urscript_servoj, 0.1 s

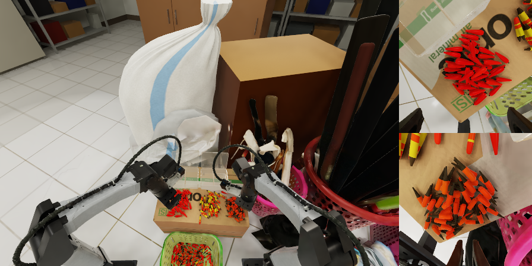R joints 20 81 58 -67 1 -36, 215 -232 53, 1 -1 -100, 83 -55 1, 13. L joints -44 90 75 -61 -1 -2, 240 84 93, 17 -15 -97, -67 -75 0, 93. Camera -91 -52 800, 70 0 -71, -1 -100 -2
servoj([0.3571, 1.4169, 1.0118, -1.1618, 0.0093, -0.6254]) # right
rq_move(220) # right
servoj([-0.7643, 1.5782, 1.3005, -1.0584, -0.0088, -0.0330]) # left
rq_move(0) # left

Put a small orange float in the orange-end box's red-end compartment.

servoj([0.3185, 1.4997, 1.0362, -1.1197, 0.0165, -1.0436]) # right
rq_move(222) # right
